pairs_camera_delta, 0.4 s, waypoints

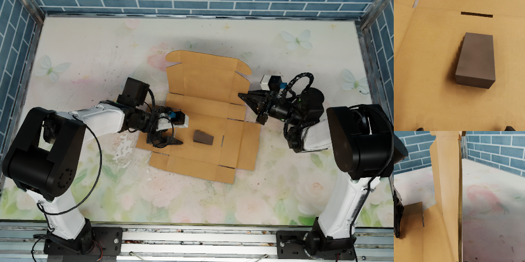R 132 -104 843, -90 -38 22, 44 -80 42, 2. L -53 6 879, 77 26 58, -4 93 -36, 59. Camera 839, 0 -36 -93

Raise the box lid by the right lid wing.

R: position x=-14 y=+12 z=-24 rotation rx=+4.0 ry=-4.1 rz=-8.5 grip=+13 | L: position x=-5 y=-1 z=+4 rotation rx=+0.1 ry=-1.7 rz=-0.4 grip=+1
